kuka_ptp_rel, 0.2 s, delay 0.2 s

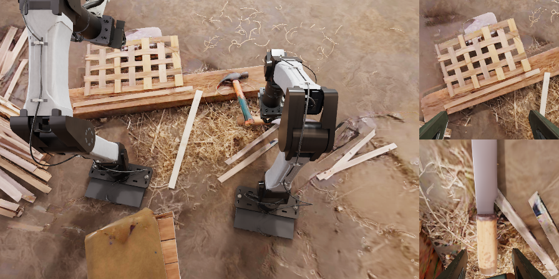R joints 9 98 65 -58 2 87, 288 -196 68, -1 -4 -100, -98 -21 2, 52. L joints 13 76 99 -83 5 11, 278 287 323, 49 1 -87, 1 -100 -1, 92. Camera -203 -81 872, 41 7 -91, 20 -98 2

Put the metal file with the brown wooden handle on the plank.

R: PTP_REL {A1 0.28, A2 1.66, A3 -1.77, A4 3.52, A5 -0.05, A6 0.17}
R: GRIP(51.4)
